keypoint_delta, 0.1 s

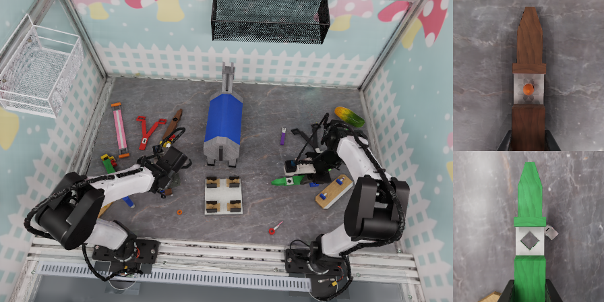R 267 856 381, -36 93 -4, -11 0 99, 24. L -205 924 405, -13 91 40, 97 2 26, 24. Camera 944, 1 87 49, 100 -1 0

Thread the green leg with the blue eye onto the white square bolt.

R500500500497500523502500476 L500500500514500504486500496
